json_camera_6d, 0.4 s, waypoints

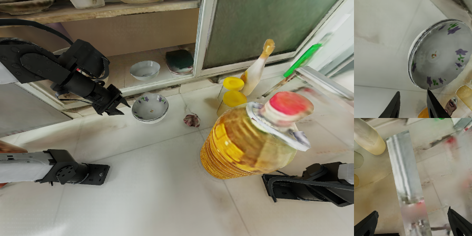R 599 -145 243, 9 10 99, 99 4 -10, 92. L -219 -37 413, 27 32 91, 64 -77 8, 34. Camera 459, -3 -57 -82
{"right": {"position": [0.599, -0.145, 0.243], "rotation": [0.046, -0.994, 0.098, 0.995, 0.037, -0.097], "gripper": 0.092}, "left": {"position": [-0.219, -0.037, 0.413], "rotation": [-0.721, -0.560, 0.409, 0.639, -0.766, 0.078], "gripper": 0.034}}

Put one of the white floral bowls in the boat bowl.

{"right": {"position": [0.599, -0.145, 0.243], "rotation": [0.046, -0.994, 0.098, 0.995, 0.037, -0.097], "gripper": 0.092}, "left": {"position": [-0.212, -0.007, 0.470], "rotation": [-0.727, -0.551, 0.409, 0.646, -0.751, 0.137], "gripper": 0.035}}
